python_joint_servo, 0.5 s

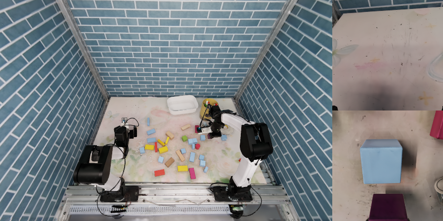R joints 7 108 73 -52 0 -82, 346 -257 49, 4 0 -100, 100 0 4, 28. L joints -1 87 21 43 -9 3, 381 320 97, 91 13 -40, 9 -99 -11, 94. Camera -122 62 884, 64 -1 -77, 0 -100 1
right.servo_j([0.127, 1.891, 1.279, -0.911, 0.003, -1.431])
right.gripper.move(0.028)
left.servo_j([-0.020, 1.524, 0.363, 0.746, -0.152, 0.051])
left.gripper.move(0.094)

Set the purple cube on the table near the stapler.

right.servo_j([0.130, 1.941, 1.282, -0.909, 0.004, -1.423])
right.gripper.move(0.016)
